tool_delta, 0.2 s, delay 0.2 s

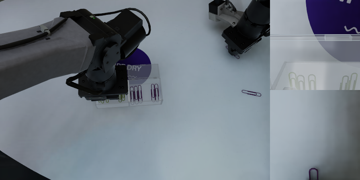R 266 553 329, 1 100 -1, 80 0 61, 9. L -66 542 196, -1 100 -1, 100 1 7, 13. Camera 567, 0 93 36, 100 0 0

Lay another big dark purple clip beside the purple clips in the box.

R505464418501500498496 L505498422500500499508
